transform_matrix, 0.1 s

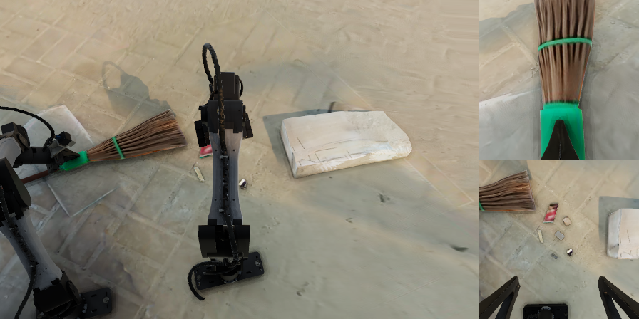R 279 -271 308, 46 -2 -89, -1 -100 1, 93. L 490 204 49, 24 -72 -65, -97 -20 -14, 0. Camera -259 -182 1061, 51 -13 -85, -24 -97 1
right matrix: 0.889 -0.008 0.457 0.279 0.000 -1.000 -0.017 -0.271 0.457 0.015 -0.889 0.308; gripper: 0.093
left matrix: 0.035 -0.970 0.242 0.490 -0.666 -0.203 -0.718 0.204 0.746 -0.136 -0.652 0.049; gripper: 0.000

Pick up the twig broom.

left matrix: 0.072 -0.975 0.210 0.484 -0.686 -0.201 -0.699 0.206 0.724 -0.094 -0.684 0.031
